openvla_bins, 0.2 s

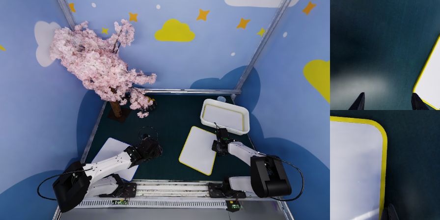R 367 261 920, 19 33 93, 92 28 -28, 0. L -47 258 840, 42 17 89, 83 -47 -30, 56. Camera 888, 1 -63 -78

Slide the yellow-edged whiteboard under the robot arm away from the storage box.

112 115 135 129 123 122 0 128 128 128 128 128 128 150
